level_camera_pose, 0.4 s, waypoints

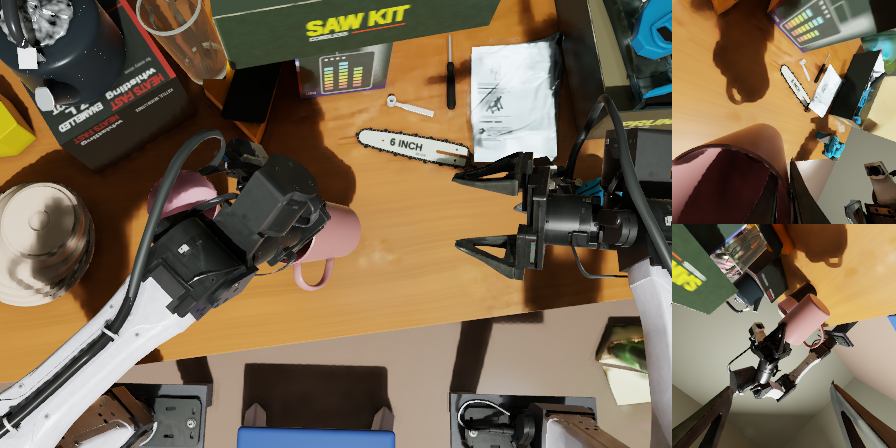R 152 667 161, -92 35 16, 17 74 -66, 91. L -27 732 184, 41 80 43, 68 -59 45, 9. Camera 954, 0 98 22, 100 0 0
R538667290408535516517574434091 L493683296541580543568441545009

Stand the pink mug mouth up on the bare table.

R538667291407533516516575436092 L496697303496595532586487550000
